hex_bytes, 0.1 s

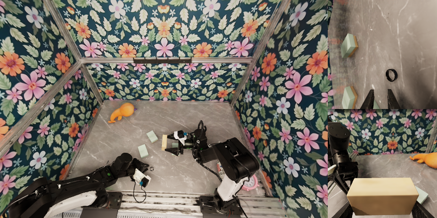R 1 698 364, -100 5 8, 8 2 100, 75. L -123 803 266, 70 64 33, -37 71 -60, 19. Camera 853, -2 74 67, 100 3 0

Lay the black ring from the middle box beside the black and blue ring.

80080080080080080037B7FC7847ED880870876C9D
